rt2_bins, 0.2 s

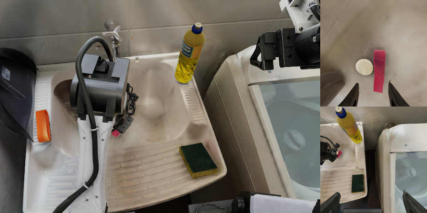R 273 -224 567, 48 -1 -88, 1 -100 2, 92. L 399 114 61, 22 2 -98, -60 -79 -15, 43. Camera -18 92 902, 49 -16 -86, -13 -99 11

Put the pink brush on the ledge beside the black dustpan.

0 128 128 128 128 128 128 0 128 128 128 128 128 128 134
